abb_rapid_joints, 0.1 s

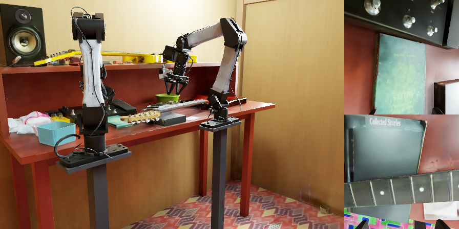R joints 11 73 58 -62 -6 6, 242 -246 137, 20 15 -97, 10 -99 -13, 67. L joints -30 98 55 -4 14 -47, 363 60 90, 47 -53 -71, 4 -79 61, 55. Camera -748 692 312, 71 -67 -21, -68 -73 0
T_ROB_R: MoveAbsJ [10.8,72.7,57.7,-61.9,-6.1,6.4], vmax, fine, tool0;
T_ROB_R: g_MoveTo 67.4;
T_ROB_L: MoveAbsJ [-29.6,97.9,54.5,-3.5,13.5,-47.4], vmax, fine, tool0;
T_ROB_L: g_MoveTo 55.4;

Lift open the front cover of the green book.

T_ROB_R: MoveAbsJ [4.1,65.6,50.3,-61.0,-5.8,-3.1], vmax, fine, tool0;
T_ROB_R: g_MoveTo 69.1;
T_ROB_L: MoveAbsJ [-29.9,99.4,54.1,-2.3,12.0,-48.5], vmax, fine, tool0;
T_ROB_L: g_MoveTo 55.0;
